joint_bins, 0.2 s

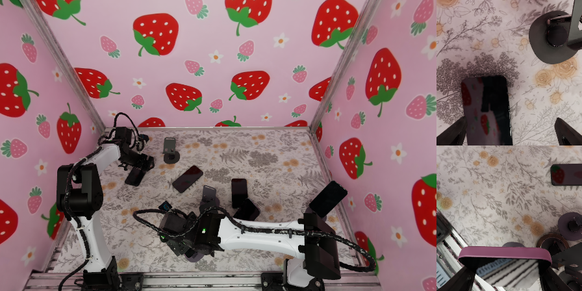R joints 78 91 73 -42 17 26, 130 67 173, 38 40 -83, 74 -68 1, 71. L joints 1 121 90 -38 11 21, 480 287 64, 36 -18 -92, -37 -93 4, 95. Camera -120 -61 917, 64 0 -77, -1 -100 -1

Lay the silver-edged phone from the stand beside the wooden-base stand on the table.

128 128 128 128 128 128 80 128 128 126 131 129 128 254
